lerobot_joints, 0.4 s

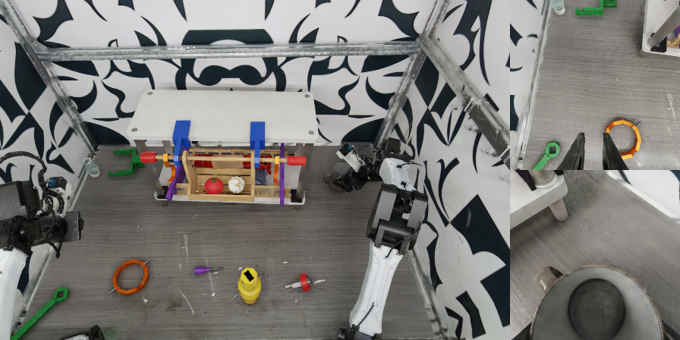R joints -20 140 116 -45 -40 -59, 546 -389 56, 48 51 -71, 73 -69 0, 82. L joints 16 60 64 -58 7 11, 268 366 223, 57 6 -82, 9 -100 -1, 18. Camera -110 -83 889, 63 0 -77, -1 -100 -1
{"right_j1.pos": -20.3, "right_j2.pos": 139.6, "right_j3.pos": 115.9, "right_j4.pos": -44.9, "right_j5.pos": -40.0, "right_j6.pos": -59.2, "right_grip.pos": 87, "left_j1.pos": 16.4, "left_j2.pos": 60.4, "left_j3.pos": 63.8, "left_j4.pos": -57.8, "left_j5.pos": 7.1, "left_j6.pos": 10.7, "left_grip.pos": 20}

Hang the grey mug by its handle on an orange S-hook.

{"right_j1.pos": -20.5, "right_j2.pos": 135.5, "right_j3.pos": 117.0, "right_j4.pos": -50.9, "right_j5.pos": -40.2, "right_j6.pos": -60.1, "right_grip.pos": 44, "left_j1.pos": 16.4, "left_j2.pos": 60.4, "left_j3.pos": 63.8, "left_j4.pos": -57.8, "left_j5.pos": 7.1, "left_j6.pos": 10.7, "left_grip.pos": 19}
